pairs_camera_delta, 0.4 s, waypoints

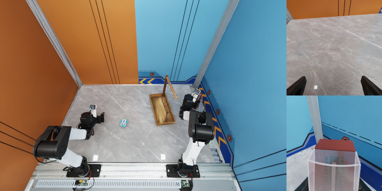R 409 14 947, 68 -43 60, 73 52 -45, 61. L -361 139 957, 0 -40 91, 100 5 2, 93. Camera 881, -1 -64 -77

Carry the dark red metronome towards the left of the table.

R: position x=-3 y=-26 z=-28 rotation rx=+2.2 ry=+0.3 rz=-0.2 grip=-41
